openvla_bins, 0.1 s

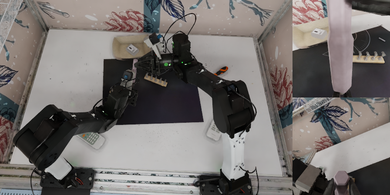R -36 -134 834, -99 8 6, 0 -64 77, 19. L -60 -55 900, 32 -59 74, 93 33 -13, 5. Camera 891, 2 -42 -91

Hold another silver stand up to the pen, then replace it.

128 128 128 128 128 128 18 127 130 128 128 128 128 5
